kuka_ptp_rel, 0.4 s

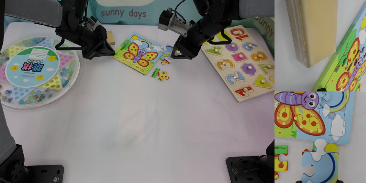R joints 22 104 69 -33 -13 -37, 364 -118 61, 25 35 -90, 87 -50 5, 39. L joints -15 119 73 -19 38 -35, 403 96 17, 14 -66 -73, 14 -72 68, 0. Camera -61 44 533, 50 -5 -86, -5 -100 3

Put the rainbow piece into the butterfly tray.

R: PTP_REL {A1 2.85, A2 12.44, A3 17.60, A4 -6.06, A5 1.63, A6 5.02}
R: GRIP(36.1)
L: PTP_REL {A1 -0.07, A2 0.05, A3 0.08, A4 0.02, A5 -0.03, A6 -0.08}
